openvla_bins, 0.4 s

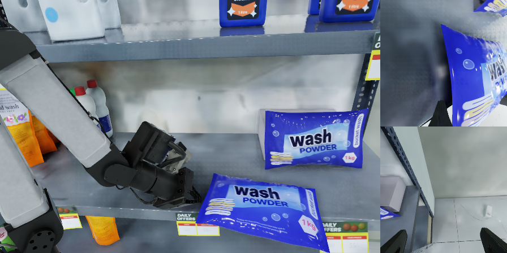R 661 -117 425, 15 10 98, 99 3 -16, 92. L 17 169 586, 71 44 55, 70 -39 -59, 0. Camera 440, -6 -89 -45

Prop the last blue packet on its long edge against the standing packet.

128 128 128 128 128 128 255 135 136 110 125 127 124 0
